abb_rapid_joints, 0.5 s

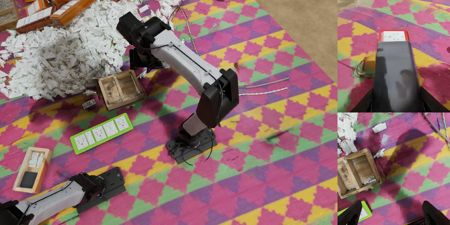R joints 18 77 79 -76 15 40, 269 -159 223, 33 -16 -93, -42 -91 0, 87. L joints 120 118 75 -52 55 95, -53 572 69, 73 37 -57, 45 -89 1, 63. Camera -197 4 864, 38 -19 -91, -45 -90 1
T_ROB_R: MoveAbsJ [17.9,76.8,78.9,-76.1,14.8,40.4], vmax, fine, tool0;
T_ROB_R: g_MoveTo 87.0;
T_ROB_L: MoveAbsJ [120.0,117.6,75.3,-52.4,55.2,94.8], vmax, fine, tool0;
T_ROB_L: g_MoveTo 63.3;

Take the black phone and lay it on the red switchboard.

T_ROB_R: g_MoveTo 87.9;
T_ROB_L: MoveAbsJ [120.0,118.3,74.2,-50.4,55.1,94.8], vmax, fine, tool0;
T_ROB_L: g_MoveTo 50.1;
